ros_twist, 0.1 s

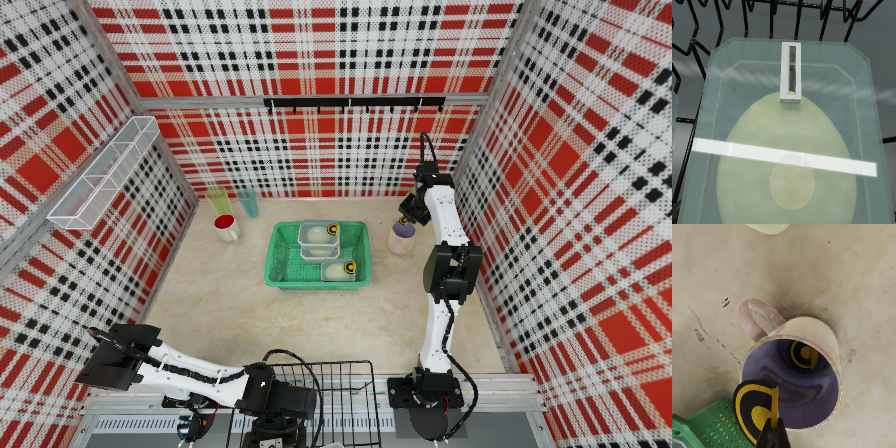R 488 -320 166, 32 6 -94, -63 -74 -26, 2. L -152 68 56, -70 -6 -71, -12 99 3, 94. Camera -123 -72 866, 65 1 -76, 0 -100 -1

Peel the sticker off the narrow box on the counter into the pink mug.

right_twist: {linear: {x: 0.000, y: 0.000, z: 0.000}, angular: {x: 0.00, y: 0.00, z: 0.00}}
right_gripper: {position: 0.000}
left_twist: {linear: {x: 0.000, y: 0.000, z: 0.000}, angular: {x: 0.00, y: 0.00, z: 0.00}}
left_gripper: {position: 0.094}
